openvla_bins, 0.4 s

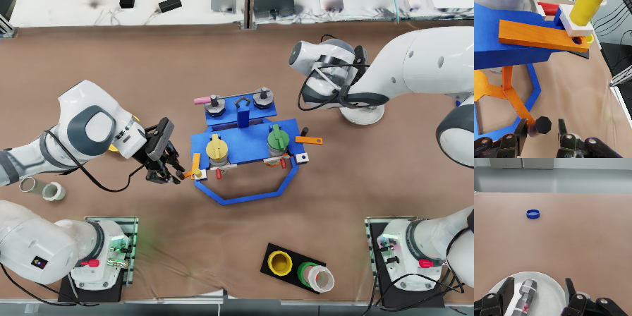R 470 -232 887, 87 21 44, -5 94 -34, 60. L -180 54 759, 54 58 61, -18 79 -59, 36. Camera 934, -2 -33 -94

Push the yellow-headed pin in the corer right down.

90 143 64 130 101 85 114 128 128 128 128 128 128 108
